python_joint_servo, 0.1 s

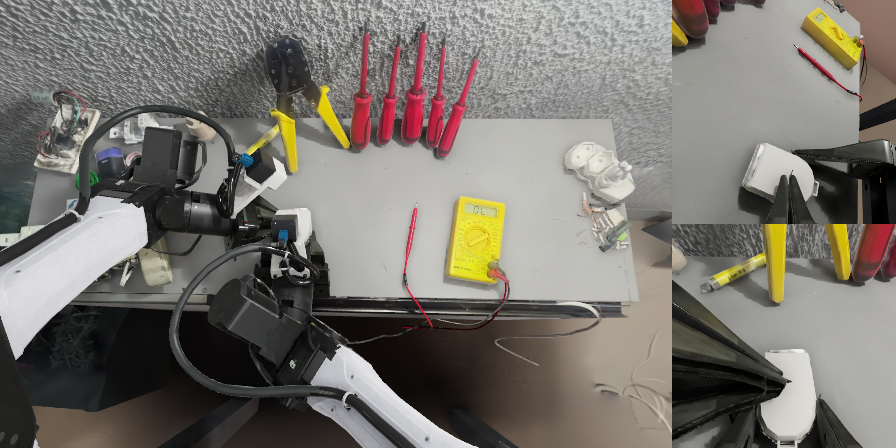R joints 61 140 94 -3 46 38, 375 124 13, 84 6 -54, 8 -100 2, 43. L joints -4 123 72 -26 57 43, 395 140 36, 7 -84 -53, -83 -35 43, 0. Camera 259 38 622, 23 5 -97, 7 -100 -3
right.servo_j([1.064, 2.443, 1.633, -0.057, 0.797, 0.667])
right.gripper.move(0.043)
left.servo_j([-0.073, 2.142, 1.258, -0.446, 0.996, 0.744])
left.gripper.move(0.000)

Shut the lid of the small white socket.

right.gripper.move(0.032)
left.servo_j([-0.077, 2.144, 1.264, -0.468, 0.977, 0.752])
